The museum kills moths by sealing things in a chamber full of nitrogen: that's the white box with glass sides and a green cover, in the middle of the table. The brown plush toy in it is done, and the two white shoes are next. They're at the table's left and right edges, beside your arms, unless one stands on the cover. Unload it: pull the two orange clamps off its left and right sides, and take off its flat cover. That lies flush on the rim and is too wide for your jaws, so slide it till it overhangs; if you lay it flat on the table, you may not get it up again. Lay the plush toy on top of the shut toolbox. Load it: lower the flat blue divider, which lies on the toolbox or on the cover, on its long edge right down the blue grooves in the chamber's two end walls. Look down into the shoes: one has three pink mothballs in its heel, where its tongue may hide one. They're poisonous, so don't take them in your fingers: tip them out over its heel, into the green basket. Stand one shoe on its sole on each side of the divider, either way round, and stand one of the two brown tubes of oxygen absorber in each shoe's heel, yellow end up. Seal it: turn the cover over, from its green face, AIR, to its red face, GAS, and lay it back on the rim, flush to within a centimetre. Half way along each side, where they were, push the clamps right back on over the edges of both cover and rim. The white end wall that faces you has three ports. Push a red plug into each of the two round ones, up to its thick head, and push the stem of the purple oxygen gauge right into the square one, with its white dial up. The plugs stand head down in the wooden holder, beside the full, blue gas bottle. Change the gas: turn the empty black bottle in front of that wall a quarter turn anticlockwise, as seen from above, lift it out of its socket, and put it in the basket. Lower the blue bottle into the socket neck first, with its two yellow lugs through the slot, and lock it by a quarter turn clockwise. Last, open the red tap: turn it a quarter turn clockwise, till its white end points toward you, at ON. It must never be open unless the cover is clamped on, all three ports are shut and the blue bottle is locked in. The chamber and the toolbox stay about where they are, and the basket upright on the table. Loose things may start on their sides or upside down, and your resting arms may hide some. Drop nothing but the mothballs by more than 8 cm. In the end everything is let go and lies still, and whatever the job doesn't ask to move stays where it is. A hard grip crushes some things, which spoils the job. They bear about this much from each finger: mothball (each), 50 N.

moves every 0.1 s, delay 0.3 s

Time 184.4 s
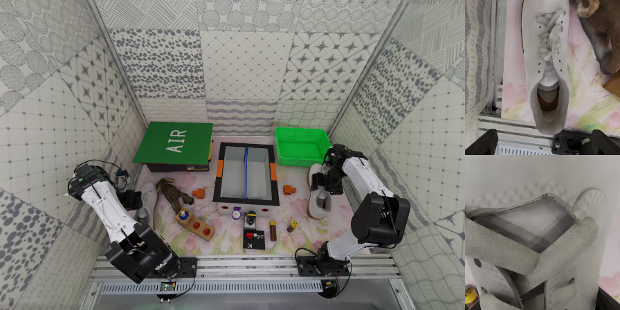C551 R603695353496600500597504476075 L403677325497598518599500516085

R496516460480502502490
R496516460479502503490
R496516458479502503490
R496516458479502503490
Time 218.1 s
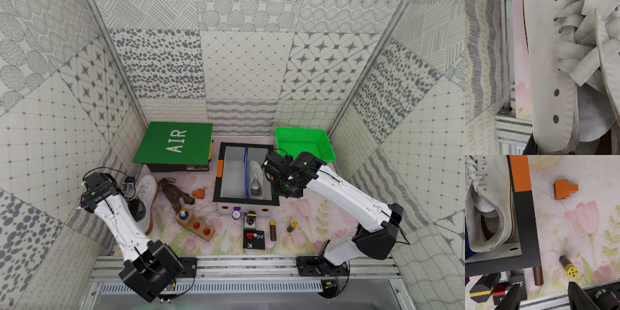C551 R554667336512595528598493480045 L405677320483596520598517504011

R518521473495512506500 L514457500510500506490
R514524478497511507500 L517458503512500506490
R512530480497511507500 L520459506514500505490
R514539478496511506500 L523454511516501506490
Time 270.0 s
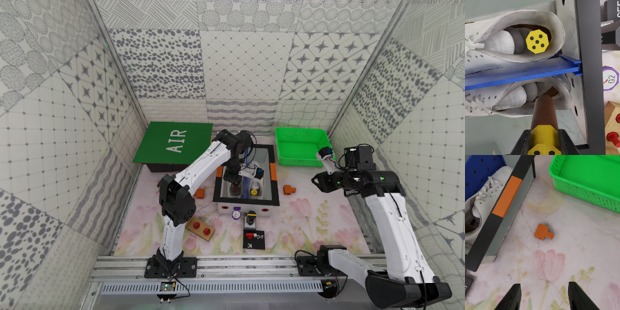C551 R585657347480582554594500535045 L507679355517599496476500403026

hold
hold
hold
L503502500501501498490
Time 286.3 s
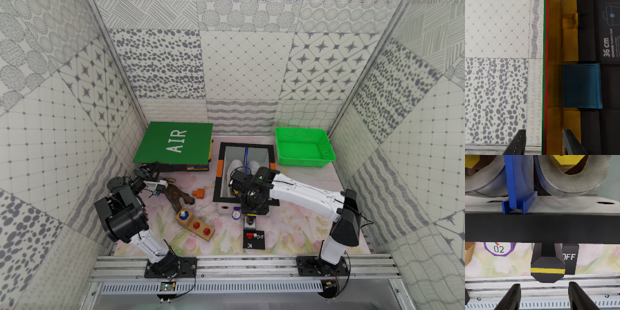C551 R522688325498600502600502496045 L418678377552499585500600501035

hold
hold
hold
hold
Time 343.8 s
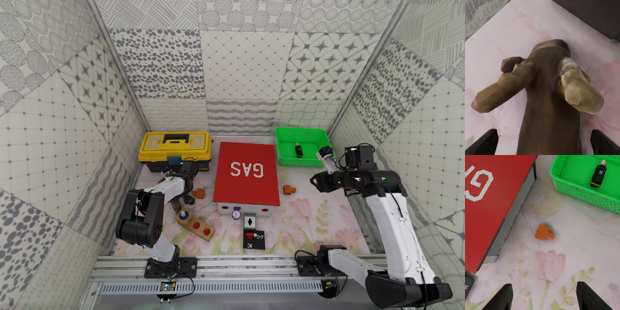C551 R584656347480582554594500535059 L428712363445577532566517573084

L502502500
hold
hold
hold
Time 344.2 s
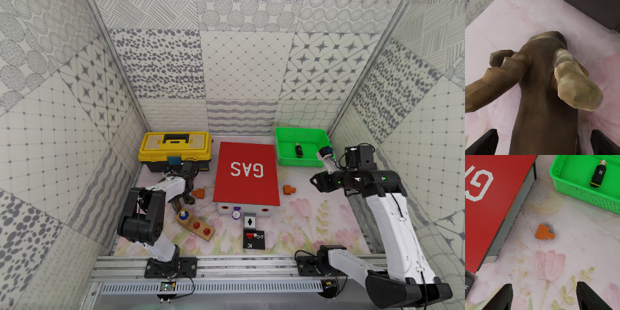C551 R584656347480582554594500535059 L429714363447579531568517572084

hold
L500499500500500500460
L500499500500500500460
L500499500500500500460
L500499500500500500460
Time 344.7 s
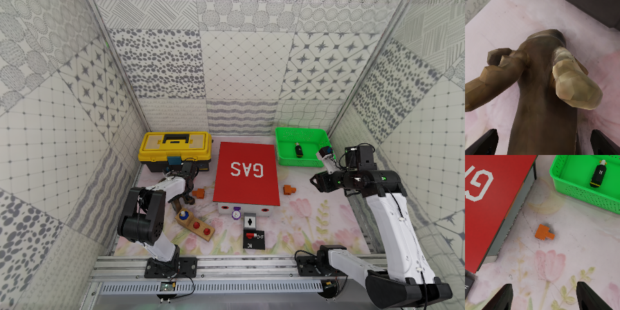C551 R584656347480582554594500535059 L429714363447579531568517571066

L500499500500500500460
L500499500500500500460
hold
hold
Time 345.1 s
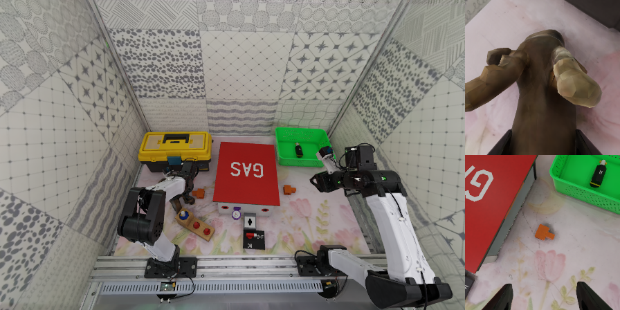C551 R584656347480582554594500535059 L429714363447579531568517571053

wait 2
L500478497
L500456495
L499435494
L499424494503500500460
L495425488499503499460
L491430481495506499460
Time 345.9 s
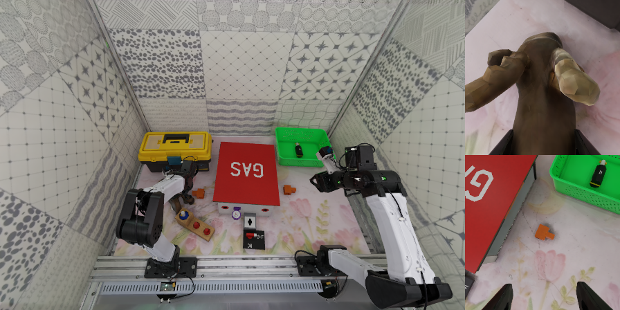C551 R584656347480582554594500535059 L429705362448580530568518571051

L486431478491511498490
L482430477489515497490
L484433482489520495490
L489438487488525494490
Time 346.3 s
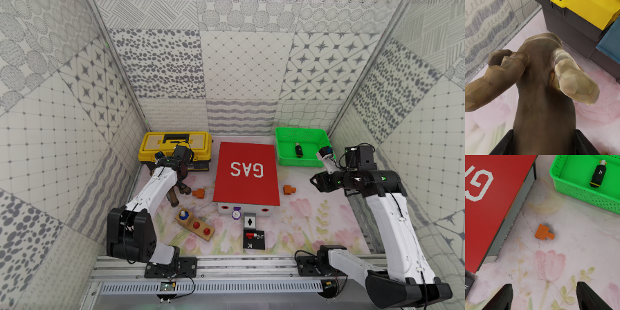C551 R584656347480582554594500535059 L427681361451580534571515569050

L497452496488529494490
L503464505488531494490
L508480514488533494490
L509486518490533494490
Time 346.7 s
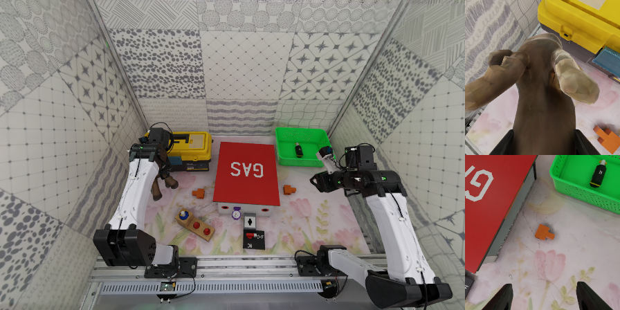C551 R584656347480582554594500535059 L420657358460584537582515555050

L510487522494533494490
L511486525498533494490
L512488528501533495490
L513491531503533495490
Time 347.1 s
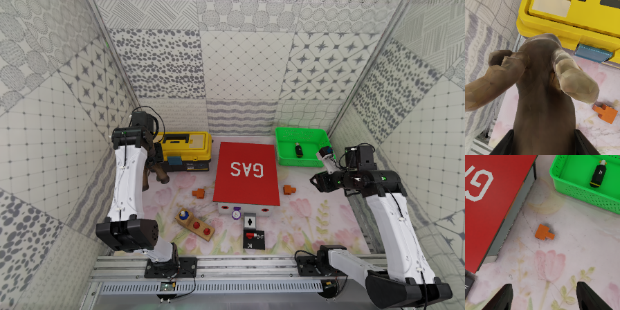C551 R584656347480582554594500535059 L420650364476590536595514528050

L514493532505533496490
L514494534506532496490
L513494535508532497490
L513494536510531497490
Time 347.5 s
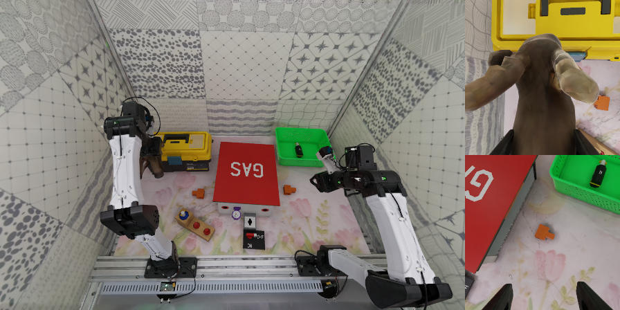C551 R584656347480582554594500535059 L422647370489591540599511503050

L512495536512531498490
L513495536514531499490
L512493538516530499490
L511491540519530500490
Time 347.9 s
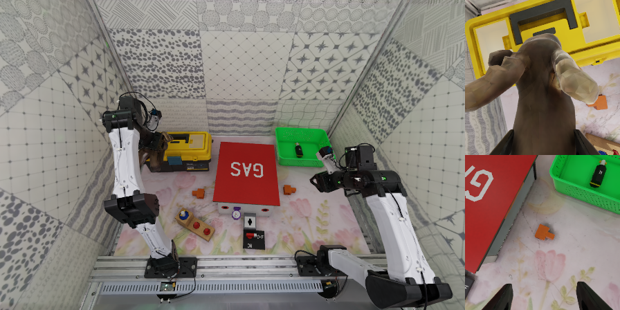C551 R584656347480582554594500535059 L424647379504590544596508475050

L510491540521529500490
L509491539522529501490
L509492539522529502490
L509495540522528502490
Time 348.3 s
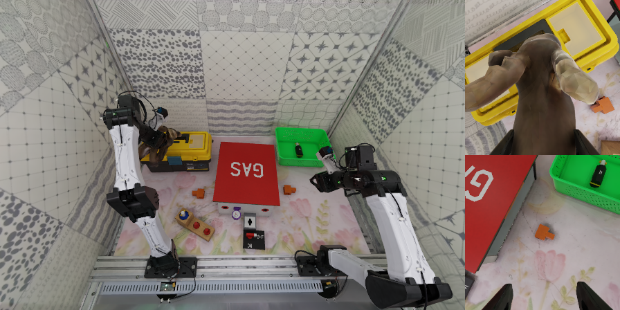C551 R584656347480582554594500535059 L426648388518585550585512449050

L509497539523528502490
L509495538525527503490
L508505536523524502490
L507516536520520502490
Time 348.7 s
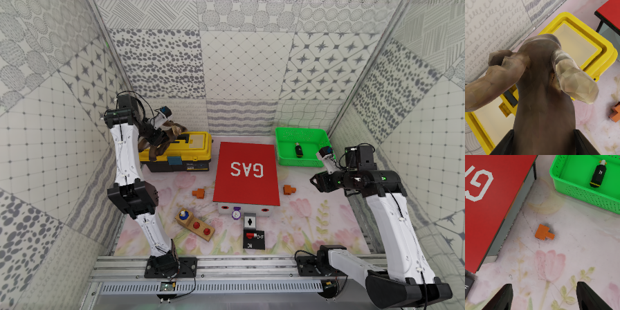C551 R584656347480582554594500535059 L428649397530578556570522432050

L506514529516514501490
L504512525513509500490
L503508522512506499490
L503509520510505498490
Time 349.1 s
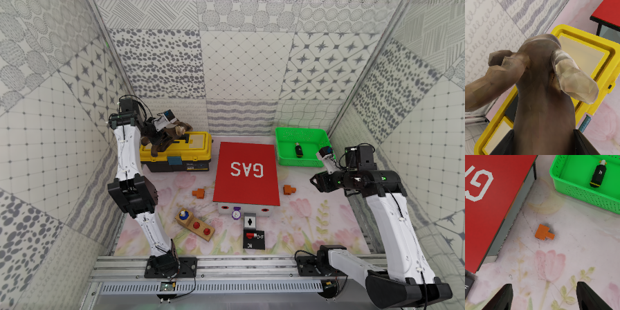C551 R584656347480582554594500535059 L429656404538572558556532423050

L504505516508504498490
L504501515506504498490
L505502514503504498490
L504506513500503497490
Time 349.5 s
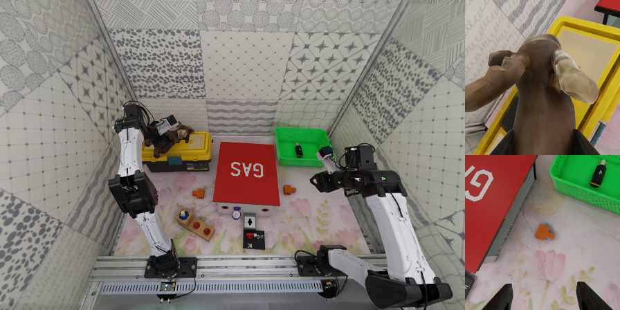C551 R584656347480582554594500535059 L429662407539571559554535423050

L504503511500503497490
L504502507500502497490
L505501506499502498490
L505502507498502498490
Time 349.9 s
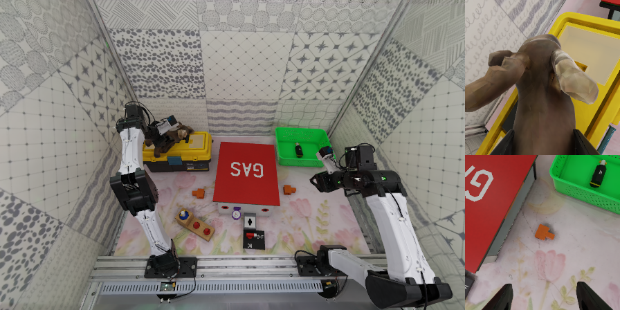C551 R584656347480582554594500535059 L428665409539572558553533422050

L504504509497502498490
L505505507498502498490
L505504504
L505501503
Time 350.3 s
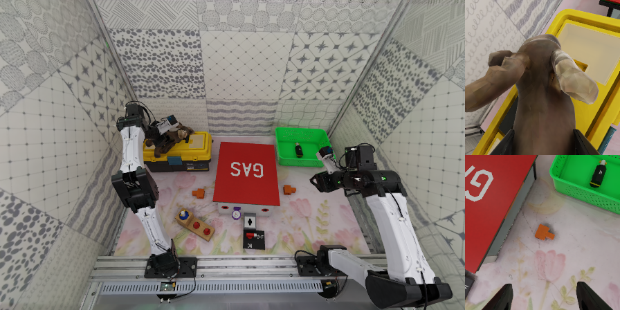C551 R584656347480582554594500535059 L428665410540573555553530421050

L505499504
L504499505
L504499505502502499490
L504499505
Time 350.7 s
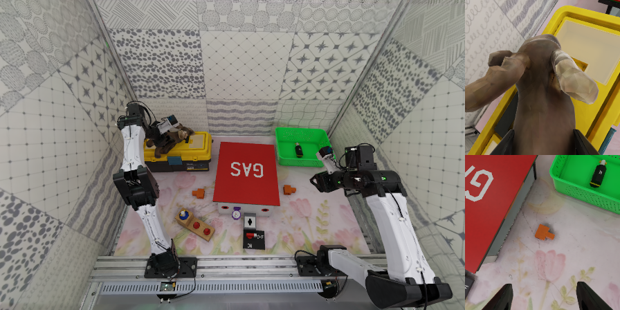C551 R584656347480582554594500535059 L428667410541574553554528420050

L503499505
L502499504
L502498503
L501498503
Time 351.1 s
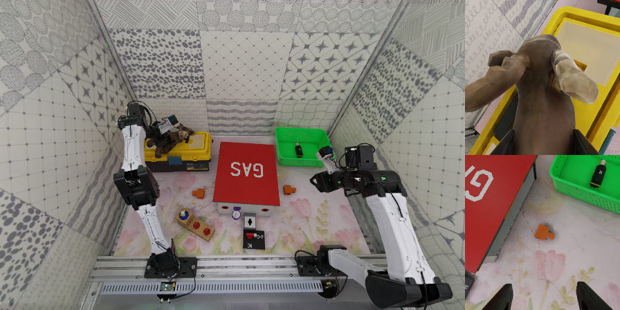C551 R584656347480582554594500535059 L428667410541574553553528420050

L501498502
L501498502
hold
hold
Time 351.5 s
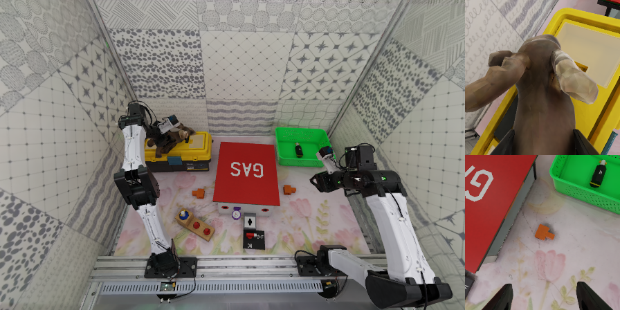C551 R584656347480582554594500535059 L429667411542573553552529420049

hold
hold
R501514506499492498480 L500500499500500500536
R501528511498484497480 L500500499500500500536
R500526511498484498489 L500500499500500500530
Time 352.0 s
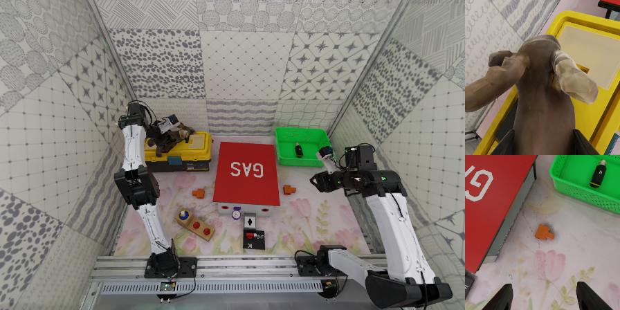C551 R584656347480582554594500535060 L429666411542573554552529420049

R498530514499479498500
R496530517500475498500
R496524513501479499500
R495525513500479499500 L493490490
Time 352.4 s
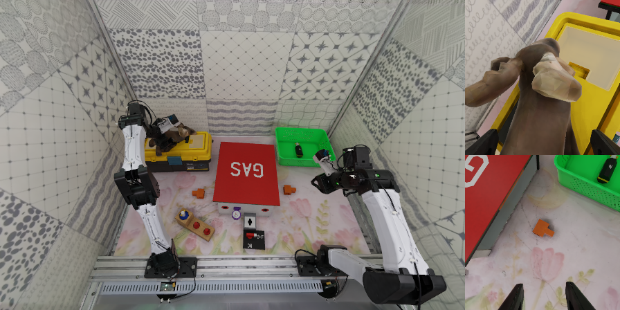C551 R586664349477584549589498545040 L429666412542573554552529420084

R495525513501478500500 L487479482
R496525512500479500500 L485474479
R496530512499478500500 L489468474
R496530512499477500500 L496470470497500499500
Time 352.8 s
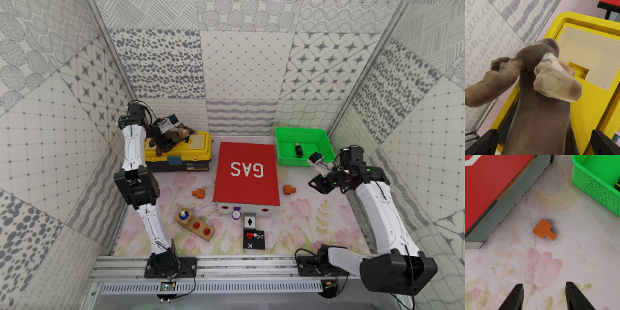C551 R586671352471585544580497559040 L429665411543573554552529420084

R496527511500479500500 L502473469496500499500
R496529511499478500500 L515482466495502500500
R496530510499478500500 L525496463492504501500
R497529509499479501500 L529500462492505502500
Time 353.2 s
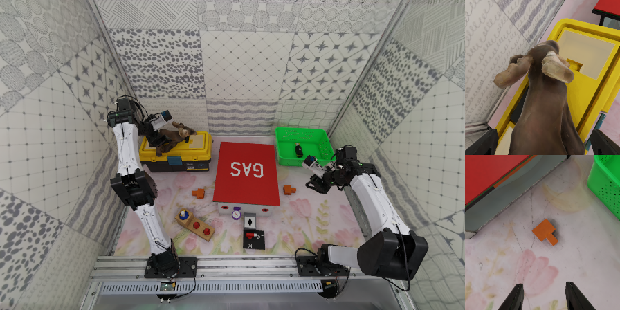C551 R586681357465587535566496575040 L426653405542571556551533421084

R497529508498479501500 L528506465493508504500
R497528507498479501500 L522515468494509506500
R496529508498479501500 L516527469492510508500
R497518506499484502500 L508521478494507507500
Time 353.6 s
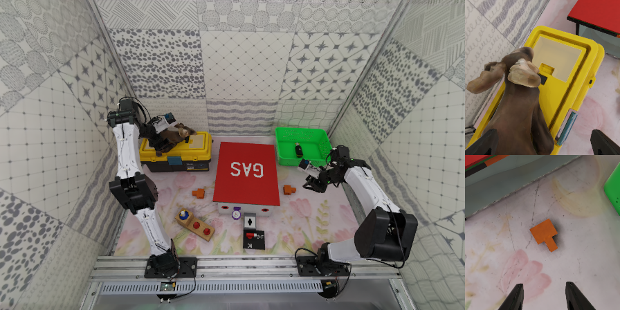C551 R587689361462588528553496585040 L433654397546575549548526416084

R497516508500485502500 L506521481496507508500
R497515509500484501500 L506523479497508508500
R498521511499482501500 L509530473495510508500
R497518507498485502500 L506519480497508507500
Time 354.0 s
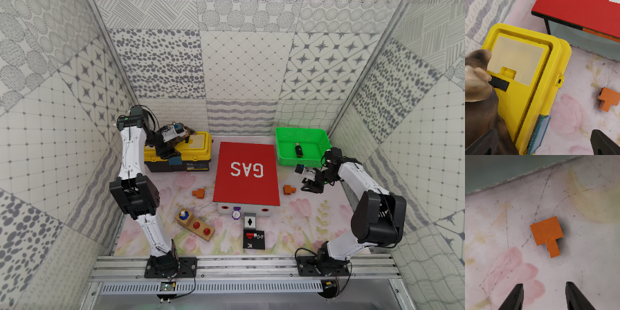C551 R587699363460590518536497593040 L440663390548580536537519409084

R497519506498485502500 L505519481498508507500
R497519506498484501500 L504523480498508507500
R497524508498481501500 L506531473496510508500
R497519504497485501500 L504522479497508507500
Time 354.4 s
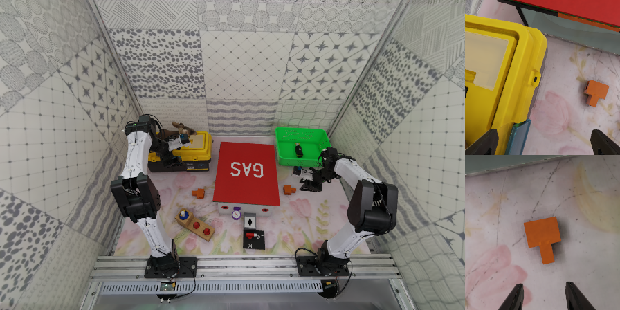C551 R587705366459590512522497597040 L444673384549583527528514405084

R498512499497490501500 L503521481498508507500
R497503496498494501500 L502523480498508507500
R497500496498496501500 L503532474496510507500
R497500496497497501500 L502523479497508506500
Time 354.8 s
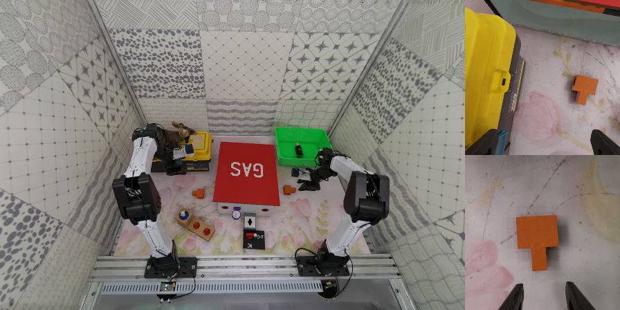C551 R588711369458591507511497599040 L446682379548586519520510402084

R497500496497498501500 L500523481498508506500
R497501495496499501500 L500525482498508506500
R497503494496499501500 L501532478497508506500
R497503494496499501500 L500525481497507505500
